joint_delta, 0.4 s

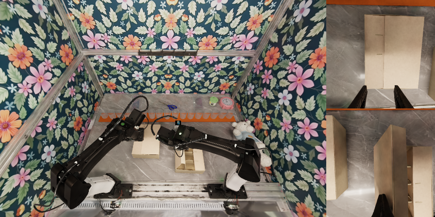R joints 65 97 84 -71 25 65, 208 -43 164, 41 -10 -91, -6 -99 8, 0. L joints -31 72 65 -64 -6 -30, 242 185 179, 34 -6 -94, -2 -100 5, 40. Camera -125 41 883, 63 0 -78, 0 -100 0

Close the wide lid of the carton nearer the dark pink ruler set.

R411383326589425400500 L446337424444508440501
